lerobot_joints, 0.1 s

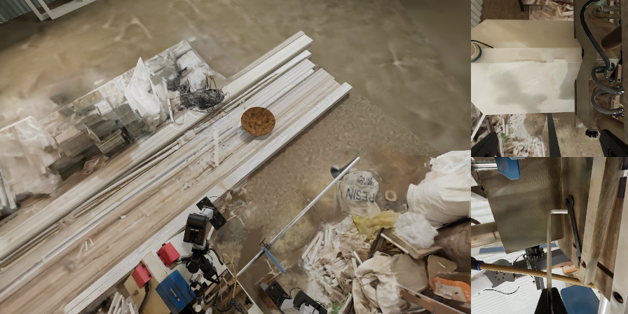R joints 38 111 27 53 -49 72, 204 9 90, -2 94 -35, -11 -35 -93, 4. L joints 13 76 97 -85 7 10, 268 350 366, 46 -2 -89, 0 -100 3, 94. Camera 77 8 1524, -27 -32 -91, -76 65 0
{"right_j1.pos": 37.8, "right_j2.pos": 111.3, "right_j3.pos": 26.7, "right_j4.pos": 53.0, "right_j5.pos": -48.7, "right_j6.pos": 71.5, "right_grip.pos": 5, "left_j1.pos": 13.2, "left_j2.pos": 75.7, "left_j3.pos": 96.8, "left_j4.pos": -84.6, "left_j5.pos": 7.5, "left_j6.pos": 10.4, "left_grip.pos": 100}

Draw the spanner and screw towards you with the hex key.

{"right_j1.pos": 32.3, "right_j2.pos": 103.8, "right_j3.pos": 24.6, "right_j4.pos": 45.2, "right_j5.pos": -51.5, "right_j6.pos": 69.5, "right_grip.pos": 0, "left_j1.pos": 13.2, "left_j2.pos": 75.7, "left_j3.pos": 96.8, "left_j4.pos": -84.6, "left_j5.pos": 7.5, "left_j6.pos": 10.4, "left_grip.pos": 100}
